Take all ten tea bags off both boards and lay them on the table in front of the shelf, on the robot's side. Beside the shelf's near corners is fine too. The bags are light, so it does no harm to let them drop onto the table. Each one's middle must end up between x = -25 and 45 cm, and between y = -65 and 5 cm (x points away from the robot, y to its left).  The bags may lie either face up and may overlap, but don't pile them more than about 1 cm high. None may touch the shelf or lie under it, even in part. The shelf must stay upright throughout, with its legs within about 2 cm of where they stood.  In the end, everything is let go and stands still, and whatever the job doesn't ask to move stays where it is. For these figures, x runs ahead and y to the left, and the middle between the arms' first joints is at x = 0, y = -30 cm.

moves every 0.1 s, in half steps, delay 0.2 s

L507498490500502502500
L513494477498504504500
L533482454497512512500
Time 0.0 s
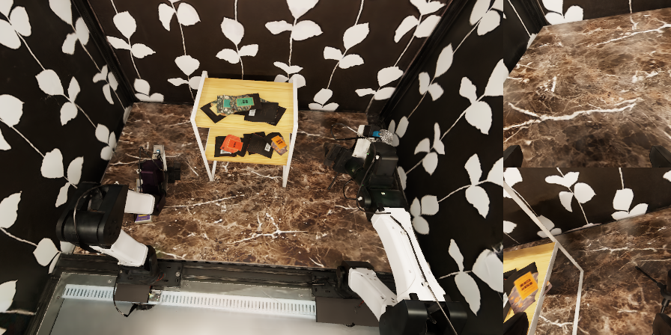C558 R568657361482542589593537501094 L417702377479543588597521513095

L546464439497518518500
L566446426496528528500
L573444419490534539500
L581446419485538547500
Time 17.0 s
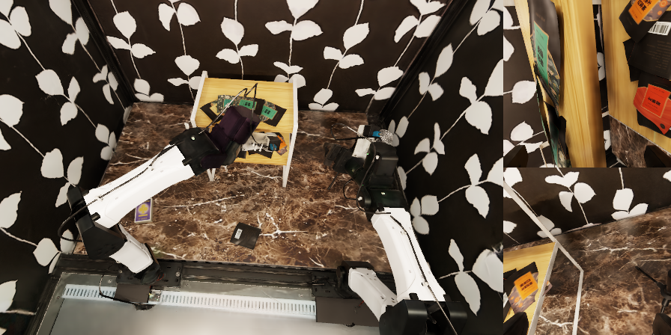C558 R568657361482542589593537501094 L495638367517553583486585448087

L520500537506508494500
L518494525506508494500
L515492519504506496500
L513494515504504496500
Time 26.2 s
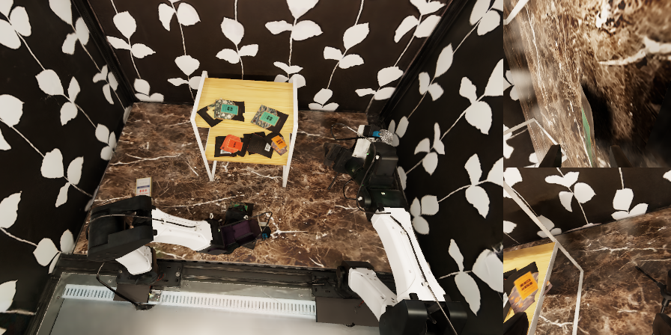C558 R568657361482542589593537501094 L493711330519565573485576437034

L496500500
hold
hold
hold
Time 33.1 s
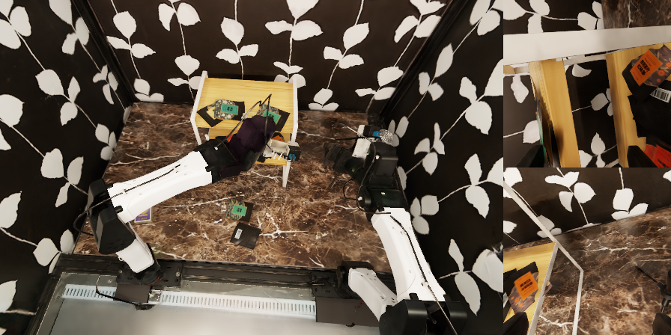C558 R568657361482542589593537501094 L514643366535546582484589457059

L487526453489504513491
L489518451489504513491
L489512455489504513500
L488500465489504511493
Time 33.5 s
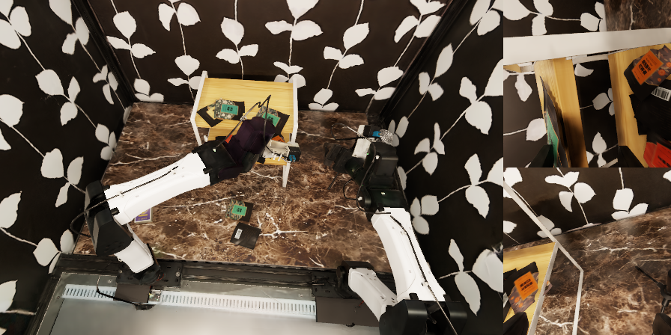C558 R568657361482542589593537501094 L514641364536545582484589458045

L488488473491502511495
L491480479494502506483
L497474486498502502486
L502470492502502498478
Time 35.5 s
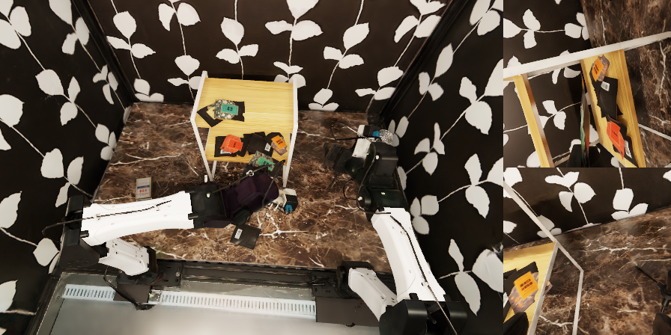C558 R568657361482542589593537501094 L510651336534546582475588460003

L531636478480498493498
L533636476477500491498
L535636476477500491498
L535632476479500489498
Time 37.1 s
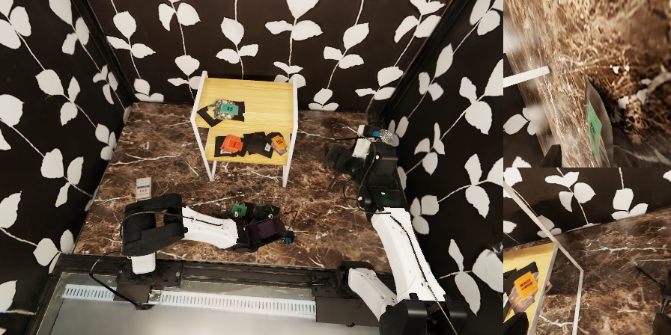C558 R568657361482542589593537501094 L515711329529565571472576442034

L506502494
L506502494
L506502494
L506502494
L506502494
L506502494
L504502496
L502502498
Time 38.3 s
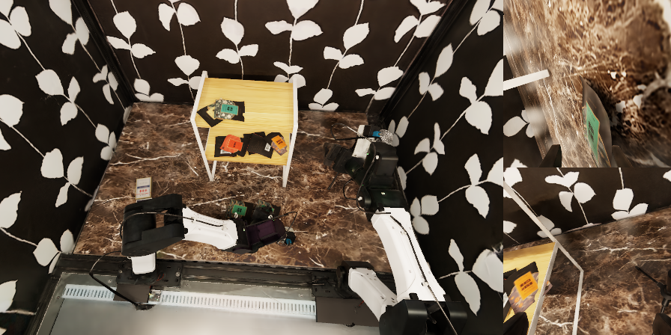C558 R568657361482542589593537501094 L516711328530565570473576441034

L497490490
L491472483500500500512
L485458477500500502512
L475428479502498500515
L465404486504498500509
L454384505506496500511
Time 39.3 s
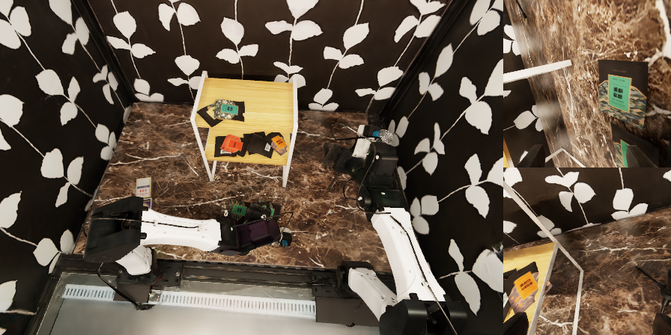C558 R568657361482542589593537501094 L511693324534564569475577441061

L429356554514500505506
L429360548512502507508
L431360546510504507506
L433360544510504507508
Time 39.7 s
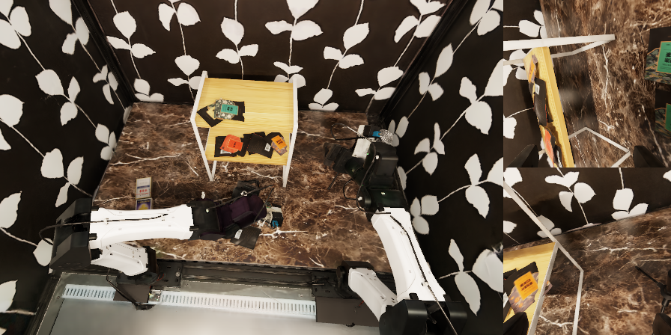C558 R568657361482542589593537501094 L502672332534558574480581445071

L430362542510506507505
L430368540508506508507
L432370540508508508505
L443392546506508508506
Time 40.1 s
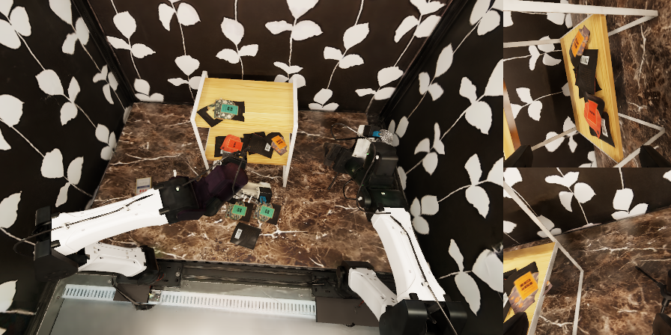C558 R568657361482542589593537501094 L494650340534554577482584449080

L453412551506508508500
L469452558502508508500
L486480563500510508500
L500506564500510508500
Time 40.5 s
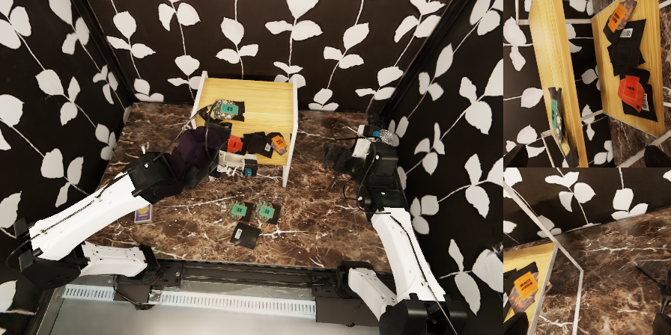C558 R568657361482542589593537501094 L485633350533550580484587453087

L508508562502510504500
L512498559506510500500
L512496559508508498500
L509496556508508496500
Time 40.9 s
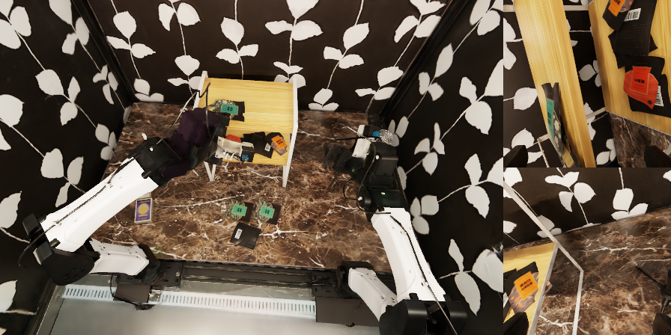C558 R568657361482542589593537501094 L484636360531554578479584450087

L509494552508508496500
L508490540508506496500
L506488530508506498500
L505484518508506498500
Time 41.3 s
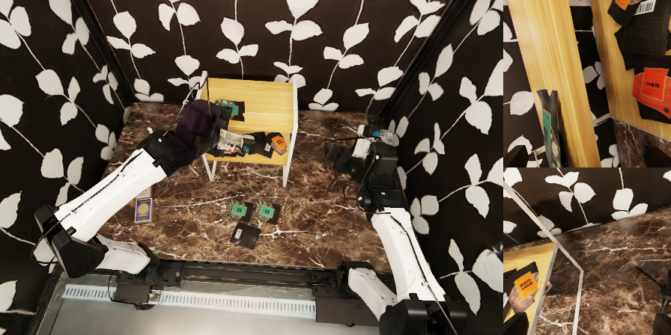C558 R568657361482542589593537501094 L484639368532554578479584450087

L501482512508504498500
L499482510506502498500
L498484508
L496486508
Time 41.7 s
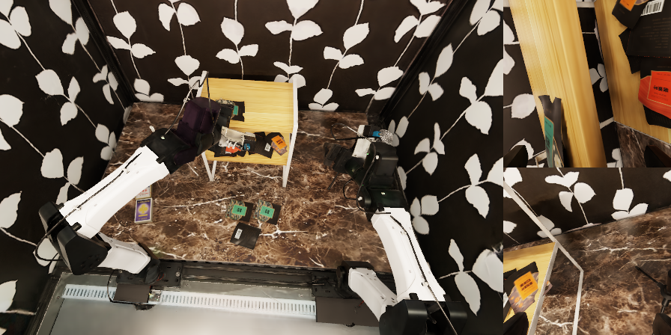C558 R568657361482542589593537501094 L485640370534553578479585451087

L496486508
L496486506
L496486506
L496486506
L496486506
L496486508
L496486506
L498488504
L500488502
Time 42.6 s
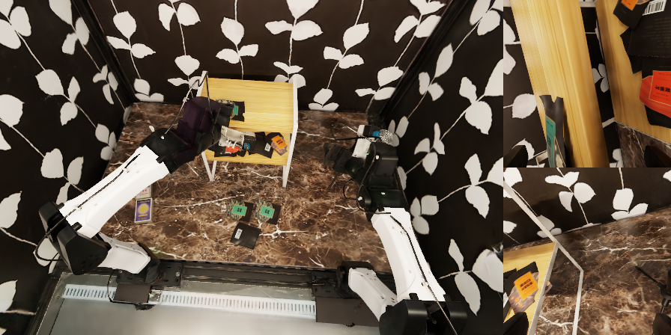C558 R568657361482542589593537501094 L485639371534553578479585452087

L500488502
L500488502
L500488502
L500488502
L500488502
L500488502
L498490502
L498492502
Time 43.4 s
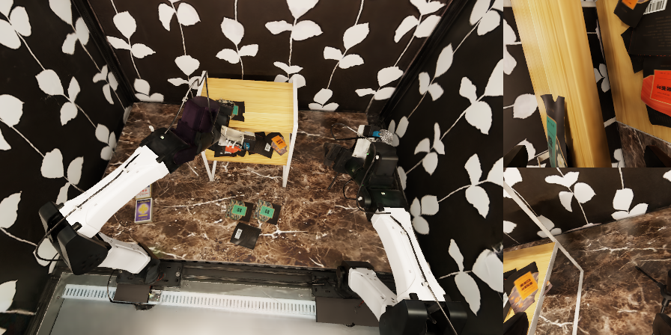C558 R568657361482542589593537501094 L485639371534552578478585452087

L500496502
L500496500
hold
L500504500
L502512500
L502530502500500500494
L502548502500500502494
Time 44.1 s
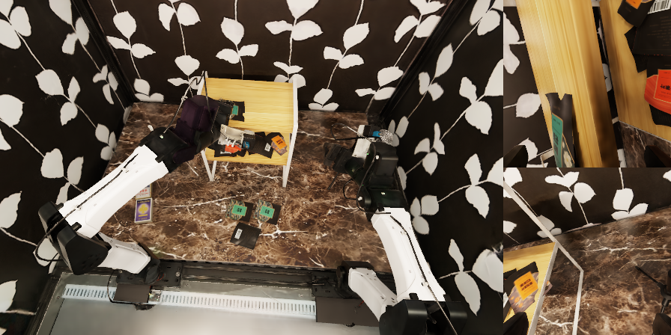C558 R568657361482542589593537501094 L485638371535551579479586453087

L500560500498500502491
L500554500500500500494
L500532498502500498495
L496536492
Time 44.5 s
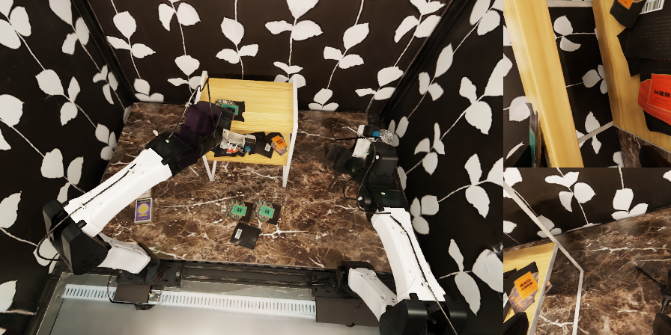C558 R568657361482542589593537501094 L486643372535551579479586454078

L499534482492500506493
L504532470490500509494
L510532459490500509489
L511532451489498509492
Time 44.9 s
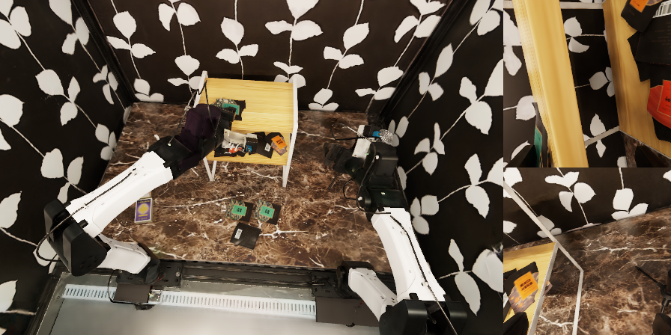C558 R568657361482542589593537501094 L487643374537546581482589458071

L509530445489498509489
L503530446487496509493
L495528448487496509489
L493528448487494511492
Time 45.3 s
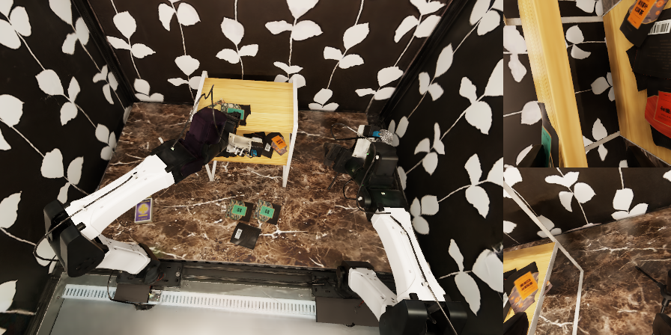C558 R568657361482542589593537501094 L492642369539545580482589459058

L489518453487494511492
L489512457487494511500
L484500467489494509494
L482488473492494506495
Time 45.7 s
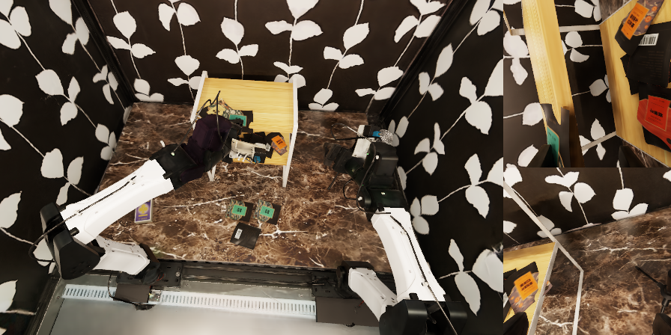C558 R568657361482542589593537501094 L493641363538547580481588457046

L485480483496494504483
L489476487500494502485
L491476490502496500477
L494480492504496500484
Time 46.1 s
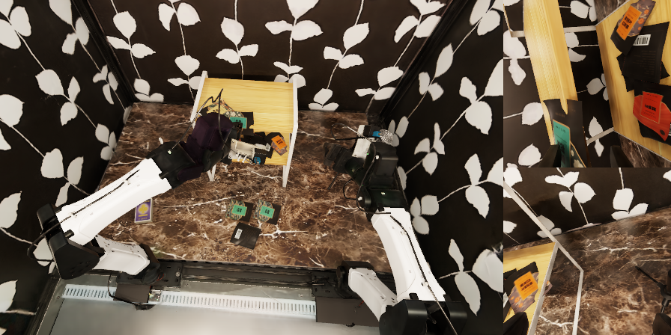C558 R568657361482542589593537501094 L493637361537548579480588456028

L496480494508496500485
L496474494512496497493
L495468484518496495492
L492478470520498497495
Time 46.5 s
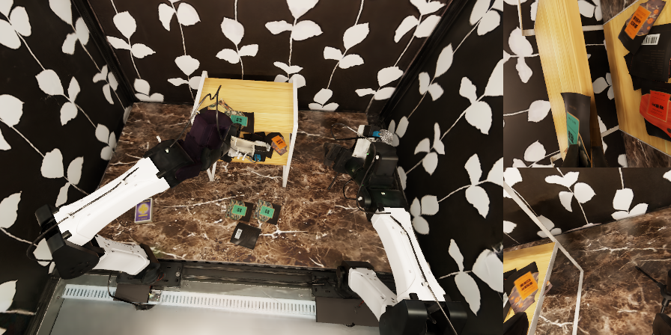C558 R568657361482542589593537501094 L493634361538545581482589458006

L489492443514498499500
L485494425510496499500
L483486411508494500500
L478490407504492498499
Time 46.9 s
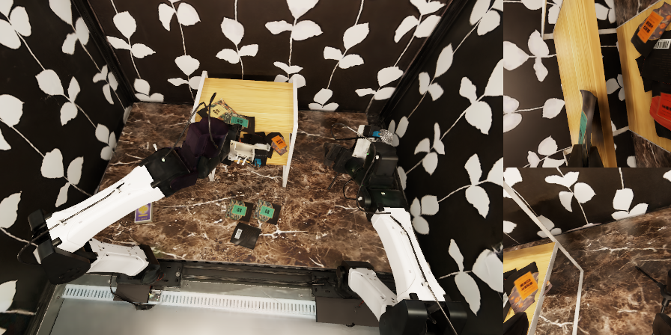C558 R568657361482542589593537501094 L494631356540538583483593466002

L467530414496488502499
L457570424490486509499
L448616437485486513499
L446640443483486513499
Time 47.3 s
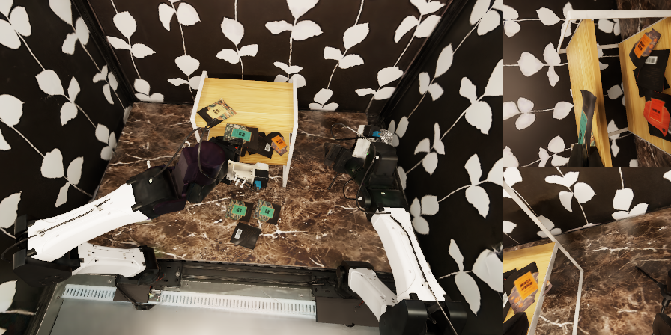C558 R568657361482542589593537501094 L494627341544534583486594470002

L447648445481486513499
L449644445483488509499
L451640445482488507499
L449638447482488507499
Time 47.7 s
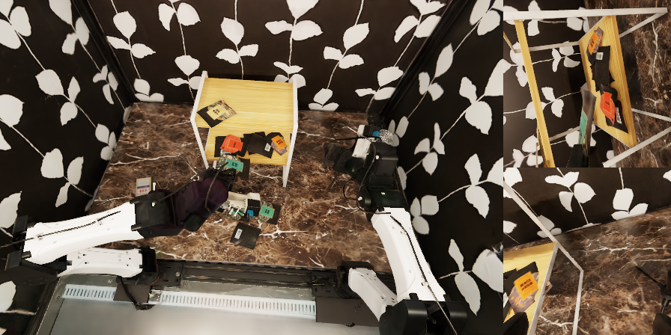C558 R568657361482542589593537501094 L489648331540544580479590461002

L451636447484488507499
L451638447484488507499
L449638447484488507499
L449636449484488505499
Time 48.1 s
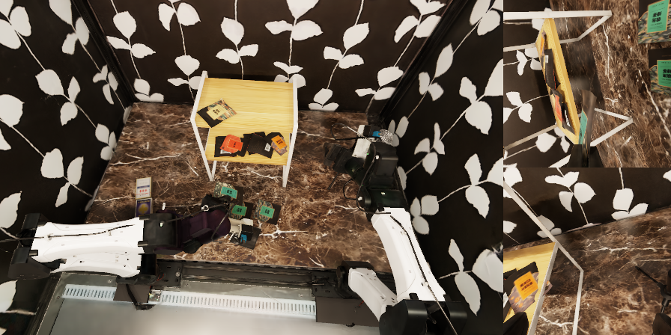C558 R568657361482542589593537501094 L485670321538554575474584452002

L451632453486488505499
L455632457488488505499
L466614472494488500499
L477598487498488496499
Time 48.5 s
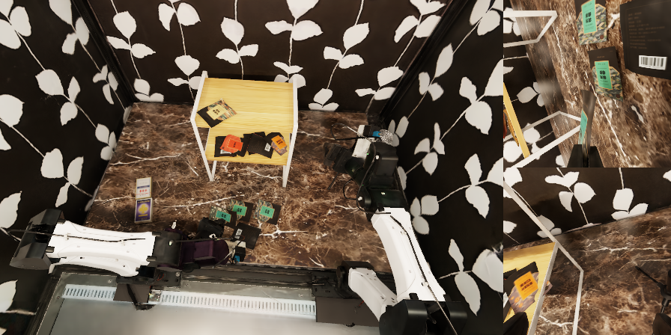C558 R568657361482542589593537501094 L479692312534564569470577444002

L486568499502490492499
L494550502504492492499
L496524500504494492534
L492512500504496494534
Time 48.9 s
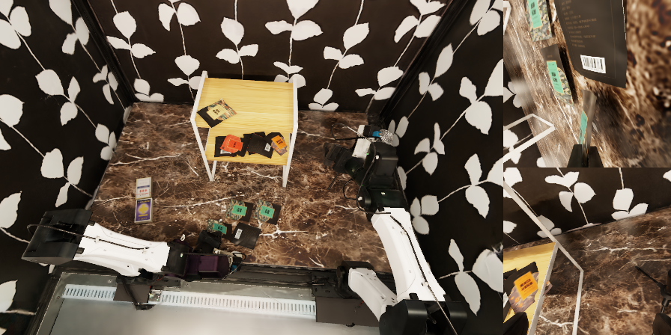C558 R568657361482542589593537501094 L476708309530567568469574440002

L484510499504496500522
L480510501504496502500
L478508501504496504500
L476508503506498506500
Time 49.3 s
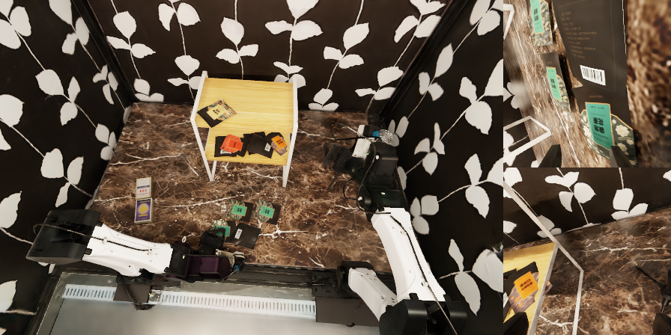C558 R568657361482542589593537501094 L478709308533566568474575440034

L476508503506498506500
L476508503506498506500
L476508503506498506500
L476510505506498506500
L476510505506498508500
L474508506506498508500
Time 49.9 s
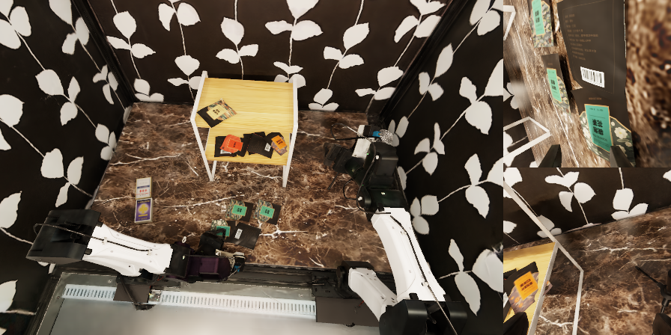C558 R568657361482542589593537501094 L478709308533566568475575439034

L474508506506498508500
L474508506506498508500
L474508506506498508500
L474508506506498508500
L474508506506498508500
L478506505506498506500
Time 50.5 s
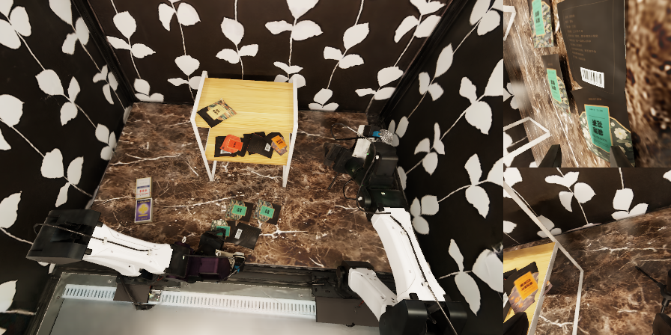C558 R568657361482542589593537501094 L478709308533566568475575439034

L484502503504498504500
L490498503
L494498502
L494498502
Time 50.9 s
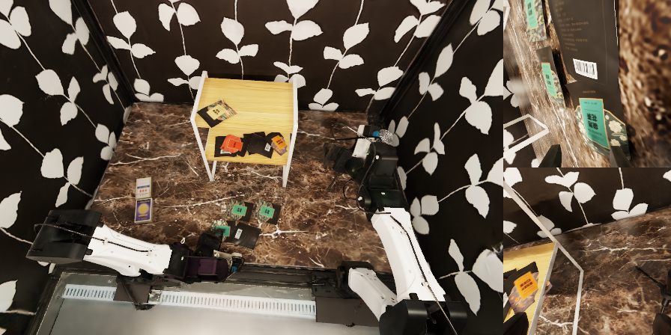C558 R568657361482542589593537501094 L476711308532565569473576440034

L494498502
L494498502
L494498502
L494498502
L496498502
hold
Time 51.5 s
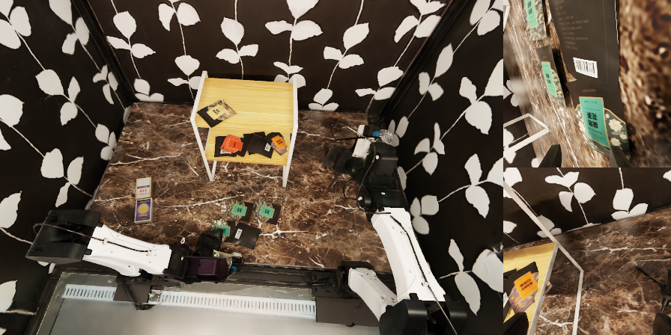C558 R568657361482542589593537501094 L476711308532565569473576440034

hold
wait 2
L498494496
L496488492
L493472484500500500511
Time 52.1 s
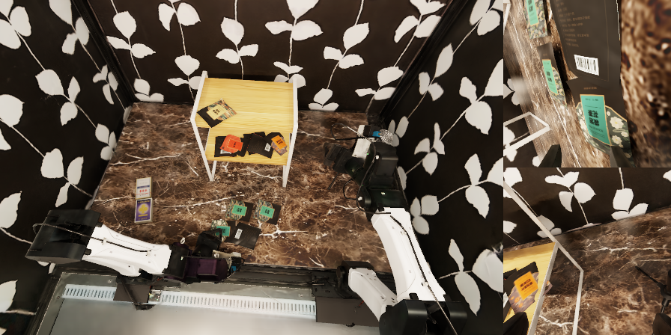C558 R568657361482542589593537501094 L475710309531565569473576441034

L493460478500498500511
L493436484502496498515
L488422493502494500510
L483406519504492502511
